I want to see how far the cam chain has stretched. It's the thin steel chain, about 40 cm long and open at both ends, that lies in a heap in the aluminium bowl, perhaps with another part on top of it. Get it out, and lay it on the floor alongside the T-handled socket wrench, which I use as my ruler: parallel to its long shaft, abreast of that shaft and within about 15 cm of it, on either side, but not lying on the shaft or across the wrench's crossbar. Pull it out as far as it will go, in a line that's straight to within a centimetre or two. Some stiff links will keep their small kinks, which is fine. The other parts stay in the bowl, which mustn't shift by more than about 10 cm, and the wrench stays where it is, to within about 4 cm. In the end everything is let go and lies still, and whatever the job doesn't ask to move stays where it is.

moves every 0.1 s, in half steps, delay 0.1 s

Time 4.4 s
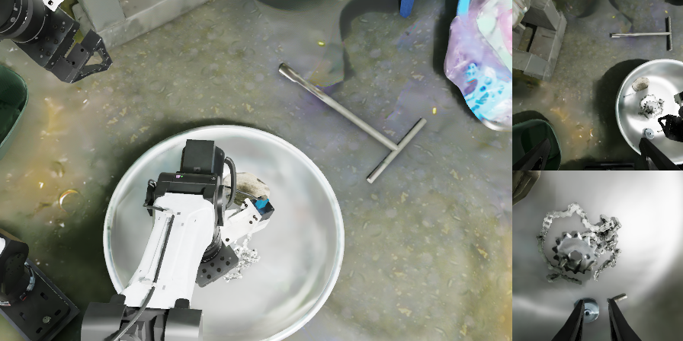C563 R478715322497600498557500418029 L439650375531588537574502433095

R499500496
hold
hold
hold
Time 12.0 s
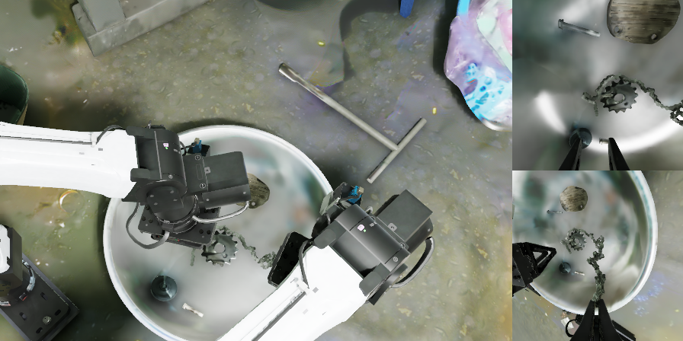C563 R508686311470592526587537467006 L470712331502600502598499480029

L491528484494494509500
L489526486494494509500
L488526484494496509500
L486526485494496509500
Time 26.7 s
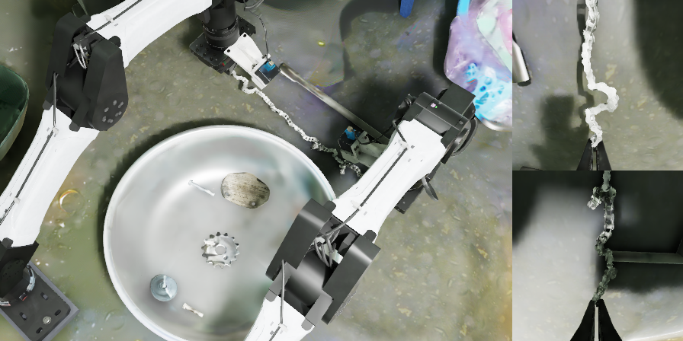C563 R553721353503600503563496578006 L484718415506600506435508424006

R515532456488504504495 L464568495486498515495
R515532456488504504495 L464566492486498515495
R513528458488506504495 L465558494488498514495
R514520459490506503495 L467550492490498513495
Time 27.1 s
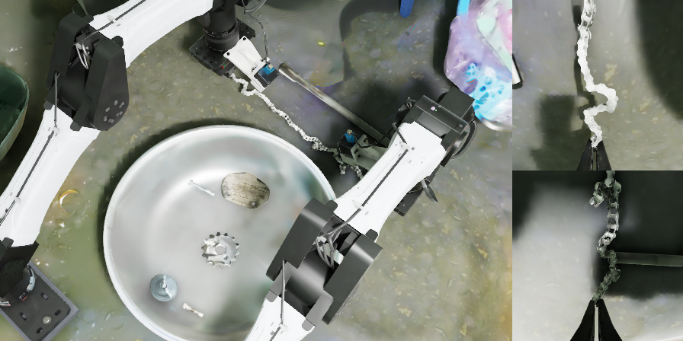C563 R553723353503600502562496578006 L484721416505600505434507425006

R514518459490506503495 L467548492490496513495
R514516459490506503495 L466546491490496513495
R514512459490506503495 L467540492490496513495
R514510462488506501495 L470536493491496512495
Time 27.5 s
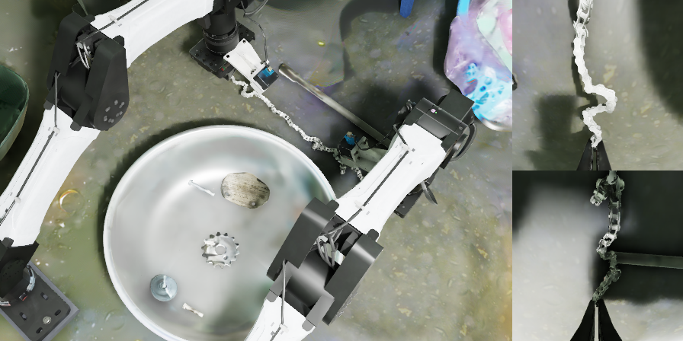C563 R553725352501600502562498578006 L483723415504600503434505425006

R515506466490506500495 L473528498493498510495
R513504470490506497495 L474518502496498511495
R514504472490506497495 L475512504497498510495
R514504472490504497495 L476506505499498508495
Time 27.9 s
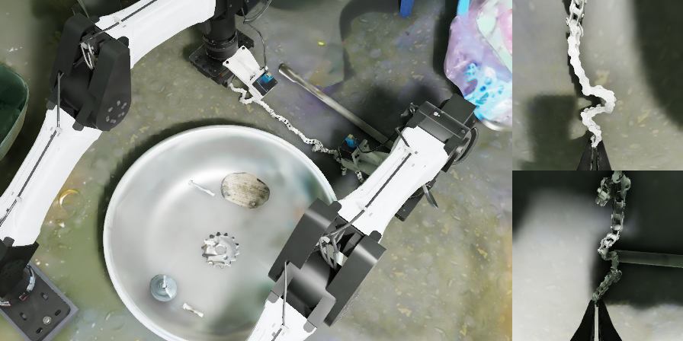C563 R553725352500600501562499578006 L482726414503600500434502425006

R516498475492504496495 L478502507500498507495
R516498475492504496495 L479502508500496507495
R516498475492504496495 L479502508500496507495
R516496471492504496495 L472500506500496507495
R514496465492506496495 L468498504500496507495
R512494459492506496495 L461496502502496509495
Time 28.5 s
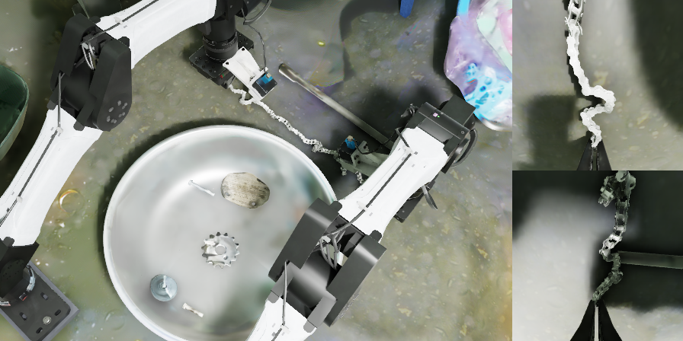C563 R552727351498600500562501578006 L482728413502600498434500425006

R517482460494504492495 L460488507505498506495
R520482460492504493495 L461480512506498505495
R526482458492504493495 L458480514505498506495
R529480456493506490495 L453478518506496508495
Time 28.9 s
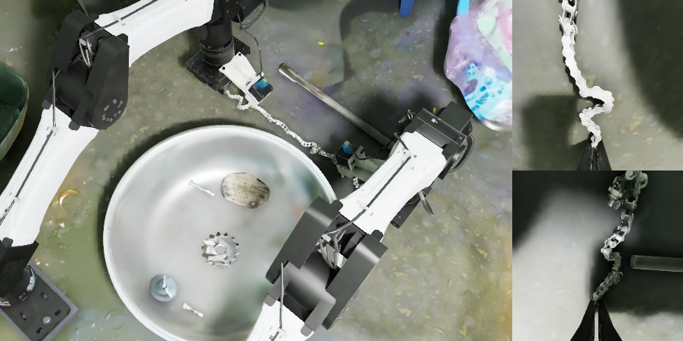C563 R551727349497600501562501579006 L481729412504600497434500425006

R529480456491506492495 L454478519507496510495
R532480453490506490495 L453478520507496510495
R536480455490506490495 L452478523508496511495
R536480455490506490495 L452478523508496511495
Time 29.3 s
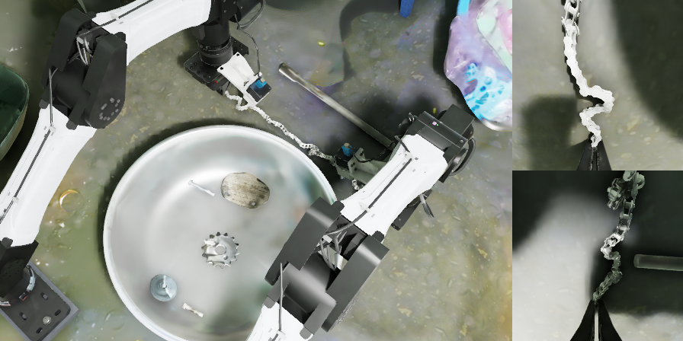C563 R550727349496600502561501579006 L480728411505600496433500425006

R536480455489508488495 L452478523508494511495
R536480455489508488495 L452478523510494513495
R536480455488508487495 L454478525510494513495
R536480455488508487495 L454478525510494513495
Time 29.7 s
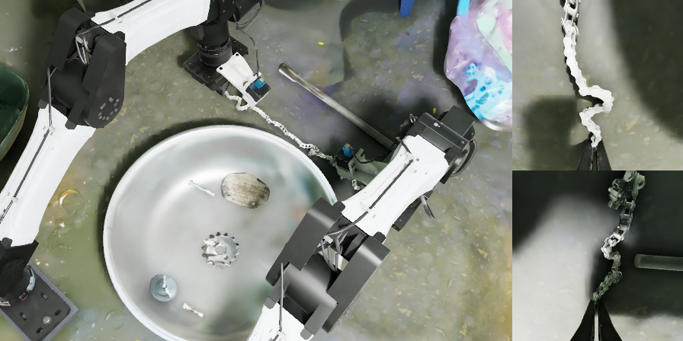C563 R550727349496600503561501579006 L480728411505600496433500426006

R536480455488508487495 L454478525510494513495
R536480455488508487495 L454478525510494513495
R536480455488508487495 L454478525510494513495
R518464474488508487495 L464480519510494513495
R501450492488508487495 L474482512510494513495
R484436509488508487495 L485484506510494513495
R465428526489506488495 L494484502510494513495
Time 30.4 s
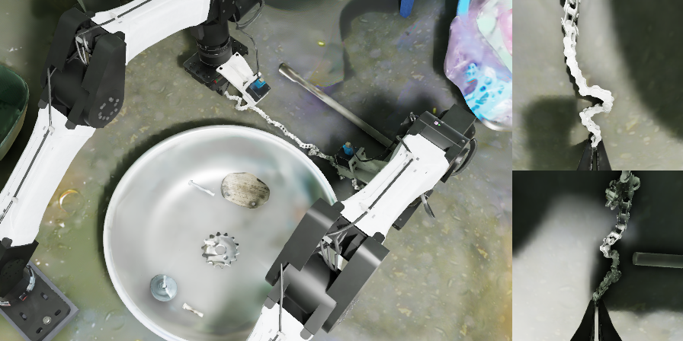C563 R551723349498600502563499578006 L480729411505600496433500425006

R458444524490504493495 L497486500508494511495
R443460528493502498495 L500486497506496508495
R436474528494502502495 L507486492
R440478530 L512486489
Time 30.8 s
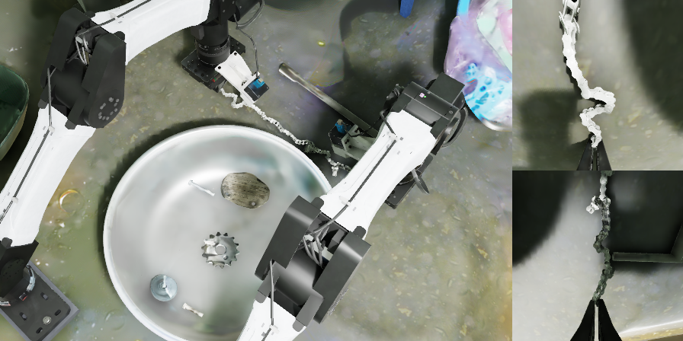C563 R547716353504600499564498577006 L478729413499600500435500424006

R440474537504500502495 L513484488
R440480537507498502495 L515484484
R439484536505498504495 L517486482
R442470543511496502495 L517488482
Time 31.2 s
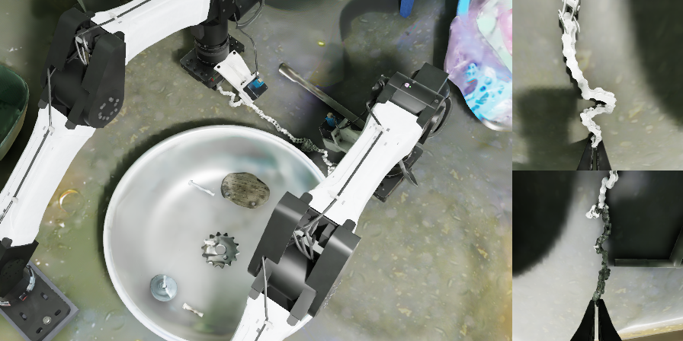C563 R545716354506600497565498576006 L477728414498600502436500424006

R445460546516496501495 L516488485
R446458545517496502495 L516488488
R450456543517496502495 L516488491
R450456543518496501495 L514490492
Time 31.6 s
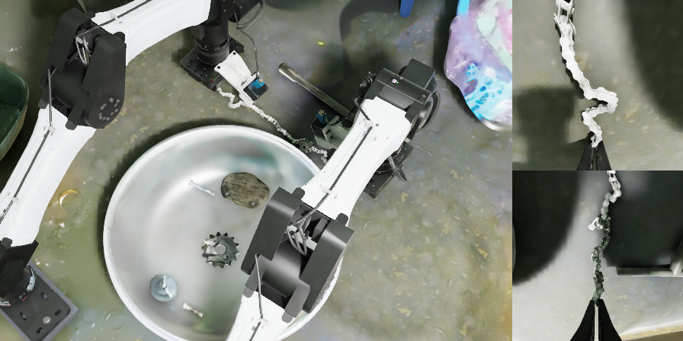C563 R542716356508600497566497575006 L477728413497600501436499423006

R447456542517494502495 L511492494
R447458542517494502495 L506492498
R451458542517494502495 L501494502
R455462536515494504495 L500494503
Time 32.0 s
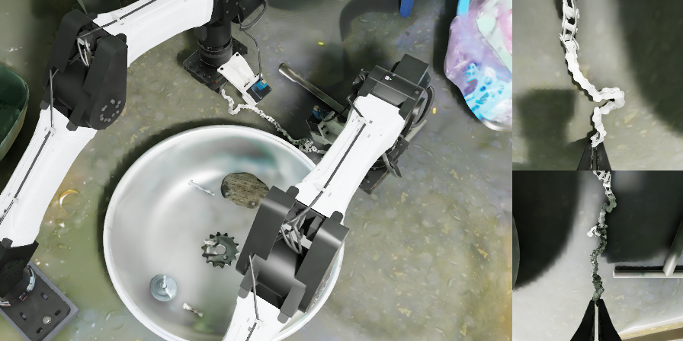C563 R540714358509600500566494575006 L479728412498600500436499423006

R458462531514494505495 L500494503
R458464531514494505495 L500496503
R458464531514494505495
R457464530514494505495
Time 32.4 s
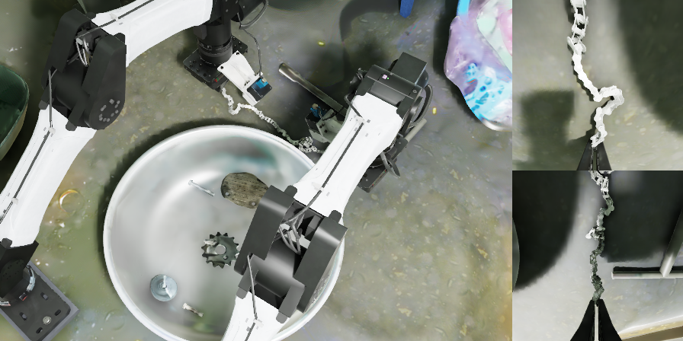C563 R540714359510600500566493575006 L479727412499600500436500423006

R460468527512494506495
R472478519509496506495
R487494510504498505495
R498502501
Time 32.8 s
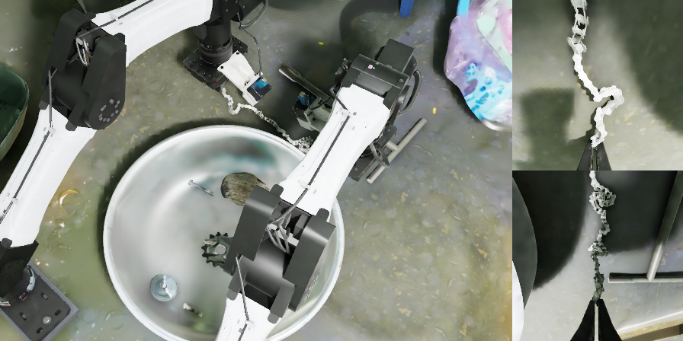C563 R535709362509599506564490576006 L479727412499600500436500423006

R502504499
R502504499
R502504499
R502504499
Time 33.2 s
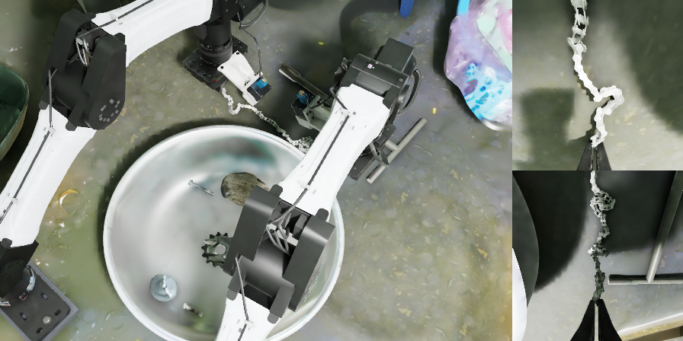C563 R535709363508599507564490576006 L479727412499600500436500423006

R502506499
R500510497
R499514496
R499514496
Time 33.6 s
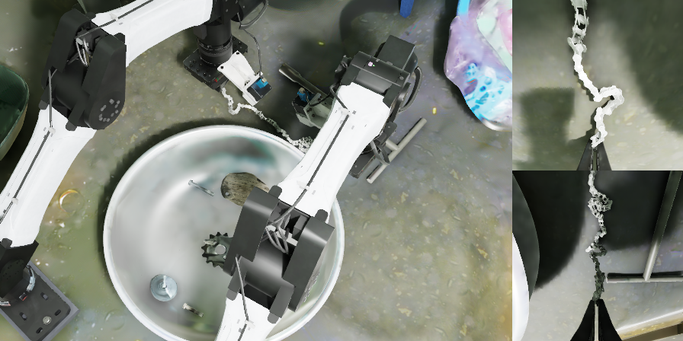C563 R535708363508599507564489576006 L479727412499600500436500423006

R500514497
R500514497
R500514497
R499510498
R500506497
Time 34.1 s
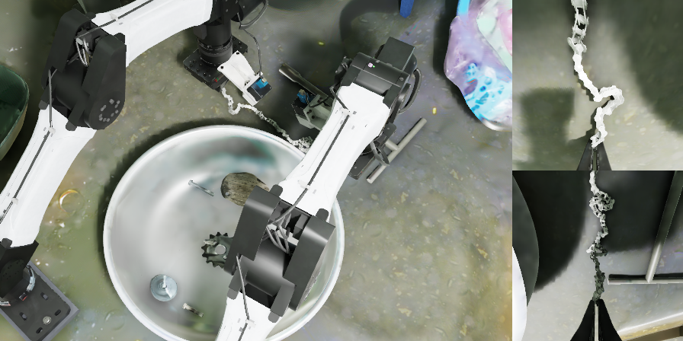C563 R535709363508600506564490576006 L479727412499600500436500423006

hold
hold
hold
hold
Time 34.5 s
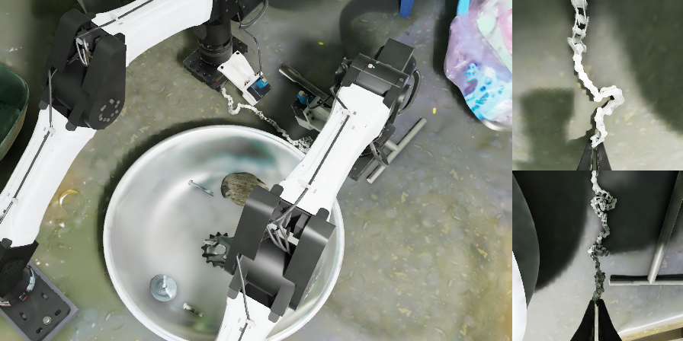C563 R535710362507600505564491576006 L479727412499600500436500423006

hold
R502498503
R502496503
R501496502
R502496503
R514506489497500502495
R528516477492500503495
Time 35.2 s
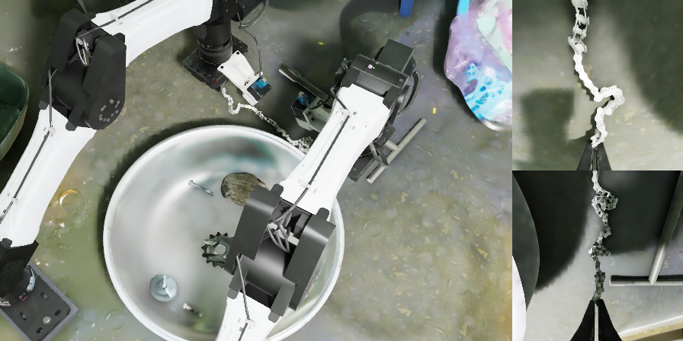C563 R535710362507600505564491576006 L479727412499600500436500423006

R542530463488500507495 L498502501
R553540450484500509495 L497502502
R552542446486500508495
R545542444488498507495 L498500501
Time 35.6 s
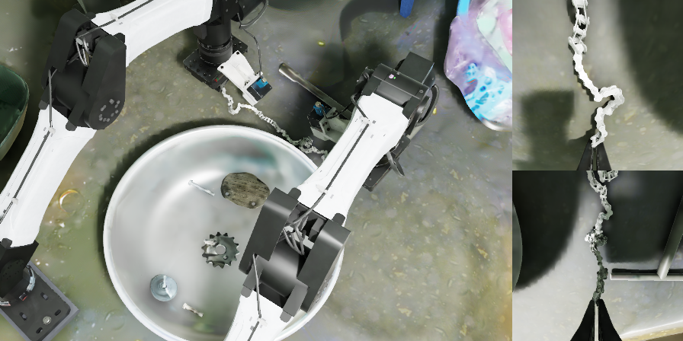C563 R542715358505600501565496576006 L479727412499600501436500423006

R539538448492496506495 L495500504
R535540454495494504495 L492500506
R527528470 L491500504
R530516473 L486500508
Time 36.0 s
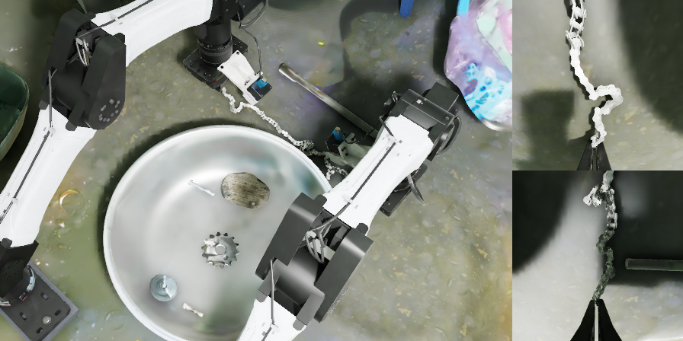C563 R547722350501600496565503576005 L479726412499600501435500424006

R536502478504498495495 L481500512
R532498476 L480500513
R537492472 L475500516
R541484472501502492495 L472500519
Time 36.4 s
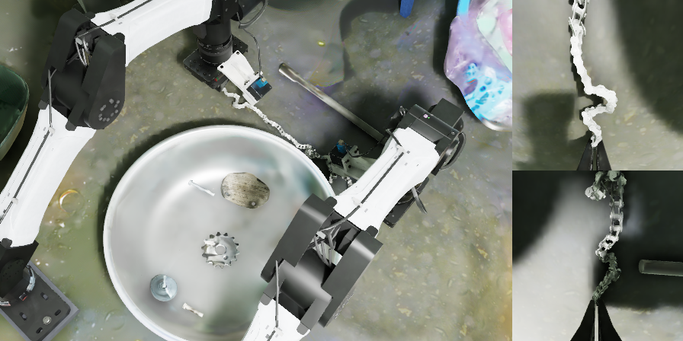C563 R548727348498600497563503577005 L479726412501600500435500424006

R546482468500502490495 L468500521
R548482464499504488495 L467500522
R548482464497506490495 L466500521504496505495
R553484460496506488495 L464498522504496505495
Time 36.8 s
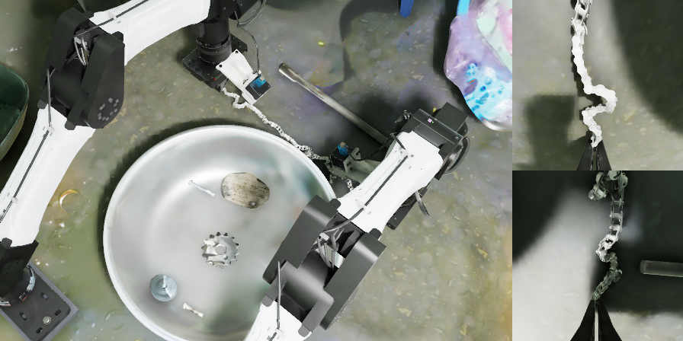C563 R548727348496600500562503579005 L479726412502600498434500425006

R556484455495506486495 L461498524505496506495
R558484454494506485495 L458498527505496506495
R556486455491508484495 L458498527505496506495
R556484455491508484495 L458498527506494508495
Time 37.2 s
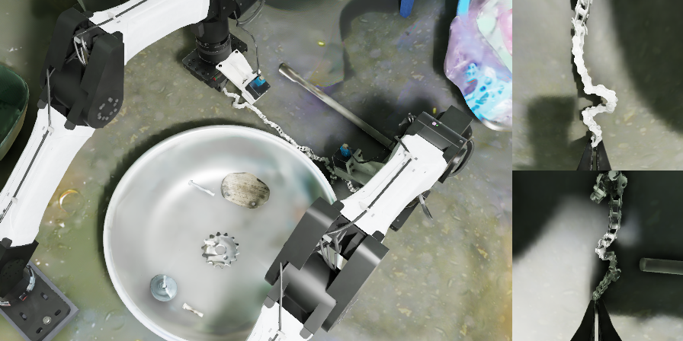C563 R549727348494600502561502579005 L479726412503600498433500425006

R556484455491510484495 L458498527506494508495
R556484455490510483495 L456498528507494510495
R556484455490510483495 L456498528507494510495
R556484455490510483495 L460498527507494510495
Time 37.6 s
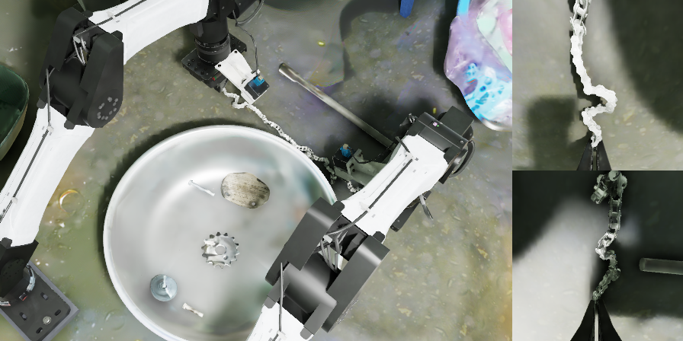C563 R549727348494600502561502579005 L479727411503600497433500425006

R556484455490510483495 L460496527507494510495
R556484455490510483495 L460496527507494510495
R540486467490510483495 L472498519507494510495
R526488481490510483495 L483500508507494510495
R517488490490510483495 L490500503507494510495
R508490497490508483495 L496502498507494510495
R506490498491506484495 L499498498508496507495
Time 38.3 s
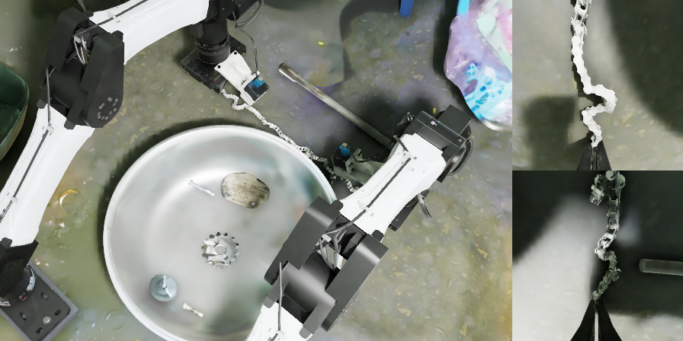C563 R549727348495600501562502579005 L479727411502600497434499425006

R504490499493506488495 L500498497506496505495
R508490497497506490495 L500496497505496504495
R509490496498506491495 L502492499
R509490496500504493523 L500492497504498502524
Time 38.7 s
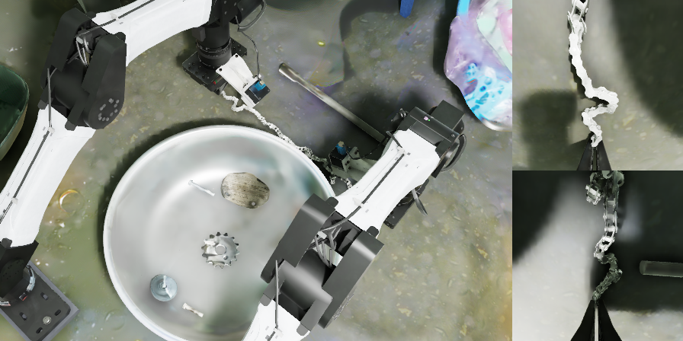C563 R548727348499600498563502578005 L479728411500600499434499425006

R509490496498504494523 L500492497503498500524
R508490497498504494517 L504492495501498502517
R506490501 L507494492
R503490500 L508498491
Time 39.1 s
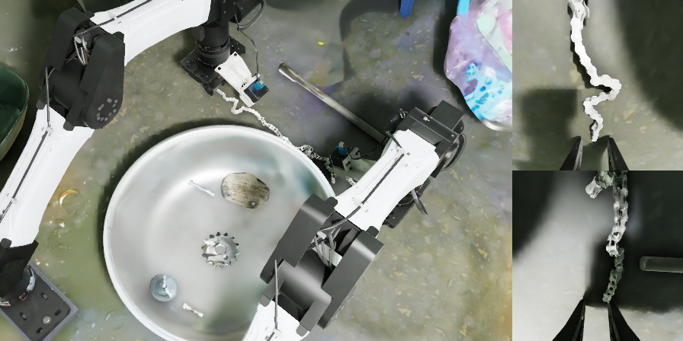C563 R549727348501600497565502576027 L477727412497600502435500424028

R501490502 L507498492
R500462500503498498500 L505468494499500496500
R500432500505498496500 L504440495
R499396498509502496511 L502402496506496491510
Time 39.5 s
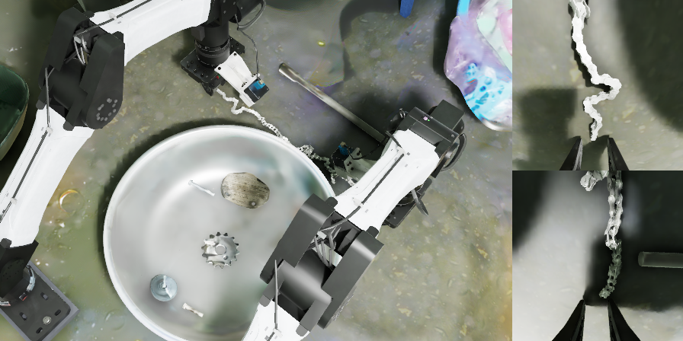C563 R550726348503600496565501576027 L477726412497600502436500423028

R500366497512506493511 L502376499508492487510
R498346494520516490520 L494364495511482482519
R496342488526526488514 L492364493515472476515
R492346483529534488521 L487370492516466475521
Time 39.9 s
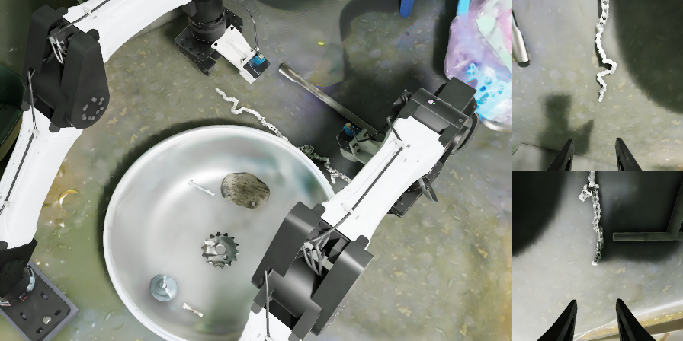C563 R551708349509600504568491573048 L478707413504599510440510421048

R494356479530538490515 L484378495515460474514
R497382482527536492517 L488400501512462476517
R495404484524534495510 L491420502509466478510
R494446489513522500505 L497460502502476486505
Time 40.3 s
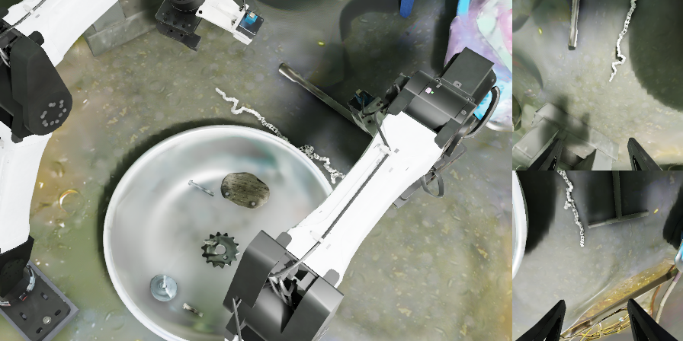C563 R551682346521596518578472556075 L475682412515596524459528413075

R495476494507514502500 L501484504501486492500
R498494497502506503500 L505498506501492494500
R499496498 L505502506
R499496498 L505502506
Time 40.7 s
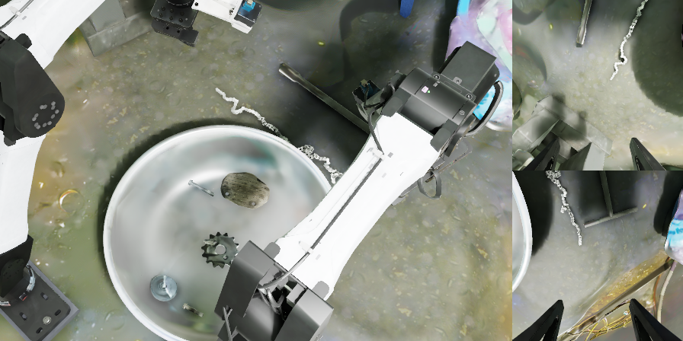C563 R551680345522596519581471551075 L474680411515596525464529411075

R499496498 L505502506
R499496498 L505502506
R499496498 L505502506
R498496501 L504502505
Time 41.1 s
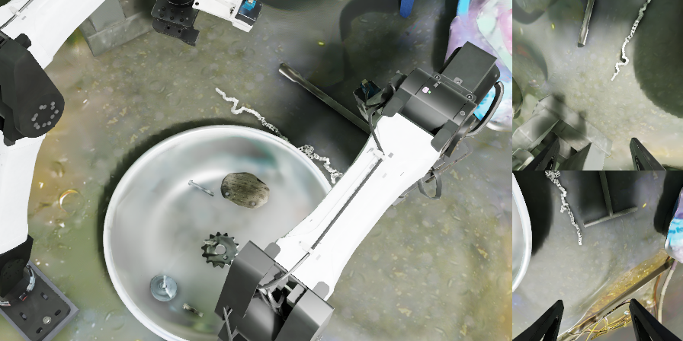C563 R551680345522596519581471551075 L474680412516595525466529411075

R497496502 L502502503
R497496502
R498496504
R500496503
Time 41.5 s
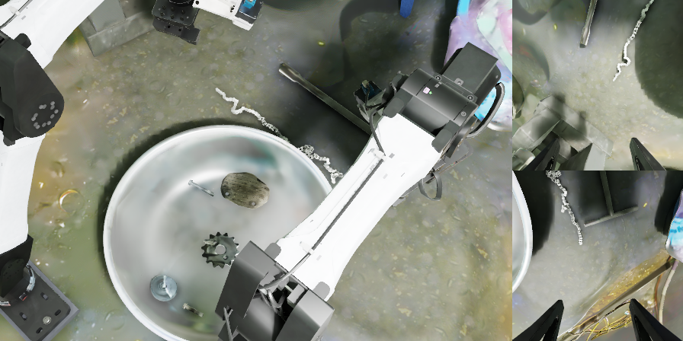C563 R551680345522596519581472551075 L475680412517595526466530411075

R500496503
R501496502
R501496502
R501496502
R501496502
R501496502
hold
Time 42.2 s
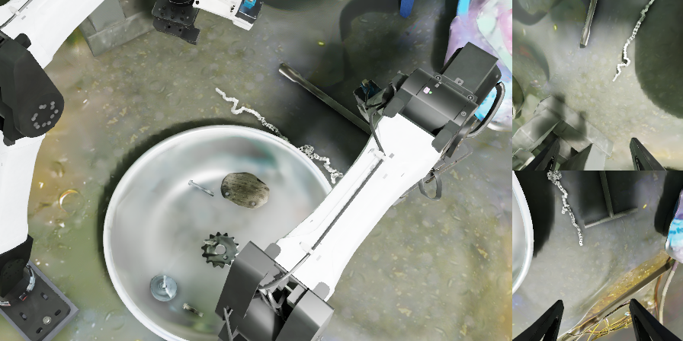C563 R550680345521596519581472551075 L475680412517595526466530411075

hold
hold
hold
hold
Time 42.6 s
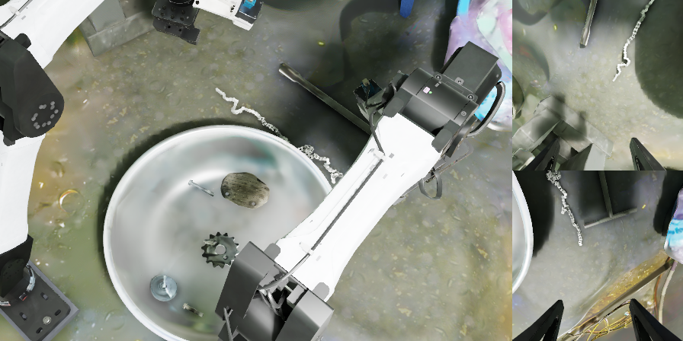C563 R550680345521596519581472551075 L475680412517595526466530411075

hold
hold
hold
hold
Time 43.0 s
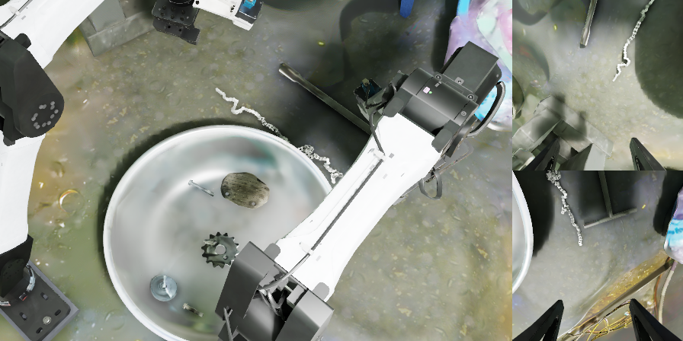C563 R550679345521596519581471551075 L475680412517595526466530411075

hold
hold
hold
L500504500
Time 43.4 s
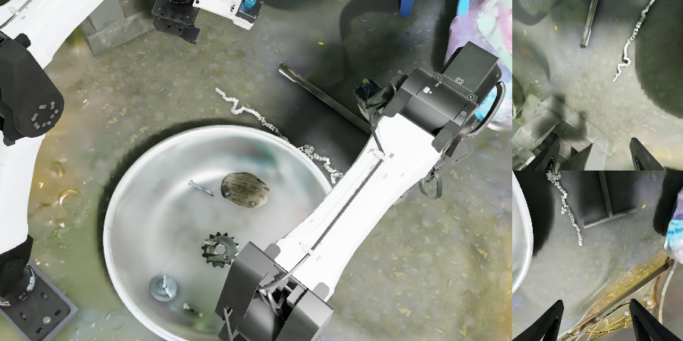C563 R550679345521596519581471551075 L475680412517595526466530411075

L500504500
done
